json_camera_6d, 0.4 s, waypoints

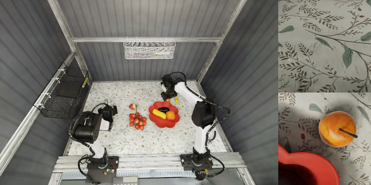R 234 42 934, 8 40 91, 92 -39 9, 64. L -267 127 960, -30 -40 86, 95 -15 26, 96. Camera 876, 0 -64 -77
{"right": {"position": [0.234, 0.042, 0.934], "rotation": [-0.392, -0.831, 0.396, 0.916, -0.391, 0.086], "gripper": 0.064}, "left": {"position": [-0.267, 0.127, 0.960], "rotation": [-0.027, -0.903, -0.428, 0.953, -0.153, 0.261], "gripper": 0.096}}

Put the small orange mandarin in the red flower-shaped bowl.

{"right": {"position": [0.249, 0.041, 0.975], "rotation": [0.231, -0.894, 0.384, 0.970, 0.183, -0.160], "gripper": 0.086}, "left": {"position": [-0.267, 0.127, 0.960], "rotation": [-0.027, -0.903, -0.429, 0.953, -0.153, 0.262], "gripper": 0.096}}
